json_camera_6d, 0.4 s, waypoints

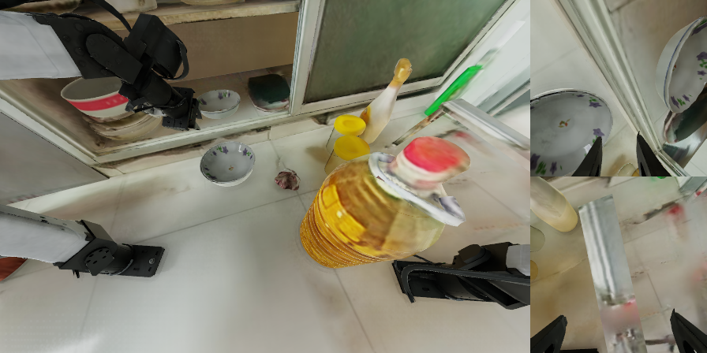R 599 -145 243, 9 10 99, 99 4 -10, 92. L -204 -163 446, 9 4 100, 14 -99 2, 29. Camera 459, -3 -57 -82
{"right": {"position": [0.599, -0.145, 0.243], "rotation": [0.046, -0.994, 0.098, 0.995, 0.037, -0.097], "gripper": 0.092}, "left": {"position": [-0.204, -0.163, 0.446], "rotation": [-0.986, -0.136, 0.092, 0.139, -0.990, 0.023], "gripper": 0.029}}

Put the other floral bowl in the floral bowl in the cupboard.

{"right": {"position": [0.599, -0.145, 0.243], "rotation": [0.046, -0.994, 0.098, 0.995, 0.037, -0.097], "gripper": 0.092}, "left": {"position": [-0.205, -0.089, 0.418], "rotation": [-0.866, -0.413, 0.281, 0.445, -0.893, 0.059], "gripper": 0.030}}
